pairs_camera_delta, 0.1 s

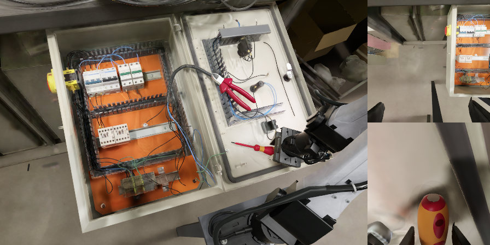R 270 86 781, -23 25 94, -19 94 -29, 39. L -359 -45 217, -28 -7 96, 94 -20 26, 92. Camera 549, 15 -40 -91

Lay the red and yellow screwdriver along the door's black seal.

R: position x=+1 y=+0 z=-1 grip=-25 | L: position x=+0 y=+0 z=+0
